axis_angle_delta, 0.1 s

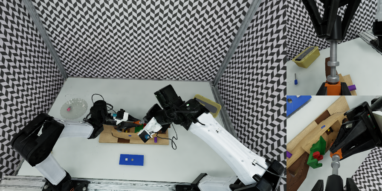R 230 -66 245, 28 52 -81, 47 66 59, 31. L 254 -17 186, -7 -100 -4, -95 8 -30, 18. Camera -110 -51 817, 65 2 -76, 4 -100 1

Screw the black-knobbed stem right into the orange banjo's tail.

right position: 0.2 0.0 0.4; rotation: -0.20 -0.63 0.75 9.8; gripper: 3.1
left position: 0.0 0.0 0.0; rotation: -0.05 0.49 -0.87 0.1; gripper: 0.0
